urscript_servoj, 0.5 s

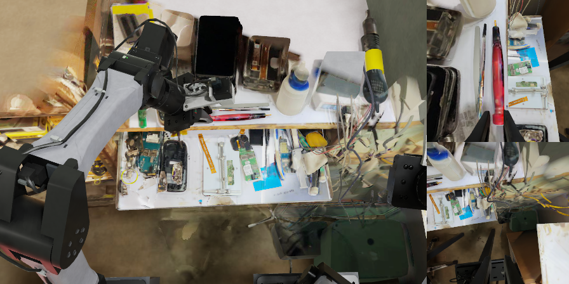R joints -38 64 85 -89 -12 -28, 181 -305 336, 41 -5 -91, -13 -99 0, 16. L joints -20 109 81 -47 37 65, 348 -17 160, -1 -62 -78, -100 0 1, 17. Camera 58 -25 877, 31 -1 -95, -2 -100 0
servoj([-0.6687, 1.1189, 1.4803, -1.5556, -0.2036, -0.4962]) # right
rq_move(210) # right
servoj([-0.3418, 1.9006, 1.4161, -0.8161, 0.6450, 1.1344]) # left
rq_move(209) # left

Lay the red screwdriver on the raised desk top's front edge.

rq_move(211) # right
rq_move(167) # left
